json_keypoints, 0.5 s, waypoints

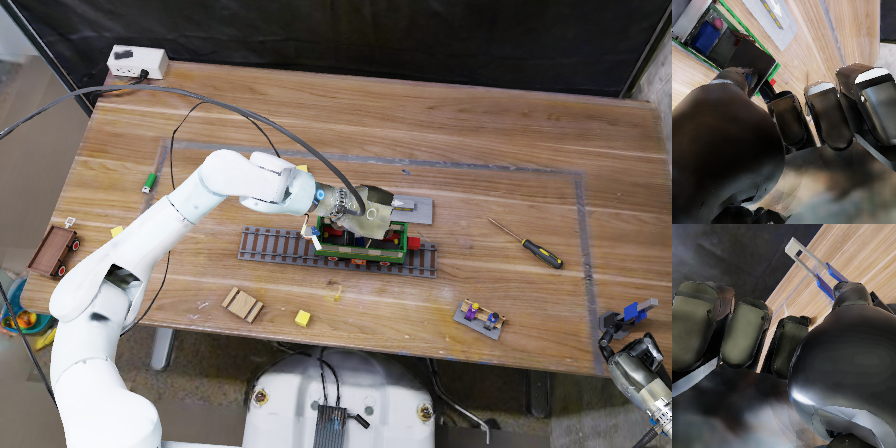R 343 -546 122, 85 -31 -43, -32 -95 4, 39, tips 33 -133 245, 35 -183 246, 32 -137 144, 51 -142 133, 63 -144 118. L 489 -24 187, 41 -4 -91, 12 -99 10, 3, tips -36 159 229, -37 169 229, -17 148 143, 1 156 132, 19 161 122. Camera 32 1 1135, 43 4 -90, 9 -100 0
{"right": {"points": [240.6, -509.1, 173.9, 352.0, -517.9, 121.1, 333.0, -573.7, 123.4], "thumb": [33.2, -132.9, 245.0], "index": [35.4, -183.2, 245.5], "middle": [31.6, -137.4, 143.6], "ring": [50.9, -141.6, 132.6], "little": [62.6, -143.8, 118.4]}, "left": {"points": [440.8, -18.7, 296.2, 490.9, -35.1, 187.8, 488.1, -12.7, 185.5], "thumb": [-35.6, 158.8, 228.7], "index": [-37.1, 169.4, 228.8], "middle": [-17.1, 148.2, 143.1], "ring": [0.7, 155.9, 132.1], "little": [18.7, 160.7, 122.1]}}

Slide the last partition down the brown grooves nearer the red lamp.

{"right": {"points": [240.7, -509.1, 174.0, 352.4, -516.7, 121.1, 332.6, -574.9, 123.4], "thumb": [33.5, -133.4, 244.9]}, "left": {"points": [452.5, -30.9, 284.2, 500.8, -51.8, 175.9, 501.2, -31.9, 174.1], "thumb": [-35.7, 158.6, 228.8]}}
